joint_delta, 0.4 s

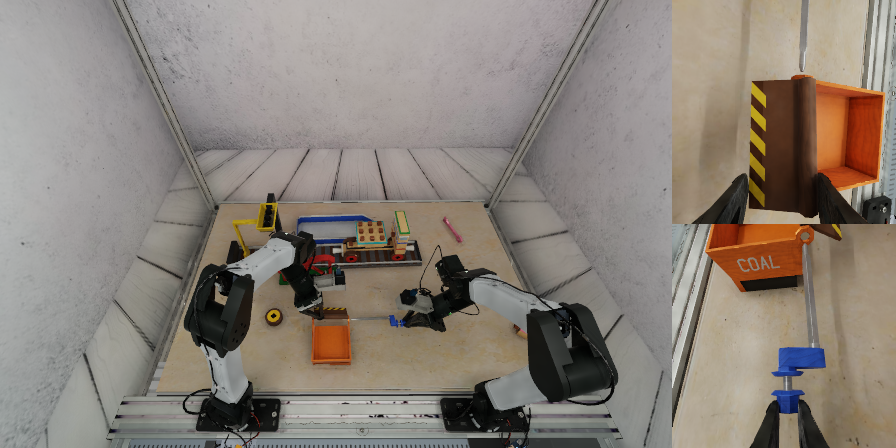R joints 13 86 46 -46 -46 -76, 209 -137 82, -11 71 -70, 99 4 -11, 14. L joints -22 106 76 -70 32 60, 240 107 91, -34 -43 -84, -91 -9 41, 49. Camera -125 54 880, 66 1 -75, 0 -100 -1

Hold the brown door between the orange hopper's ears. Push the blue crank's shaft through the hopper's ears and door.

R497487492504500509486 L521502457545540539490
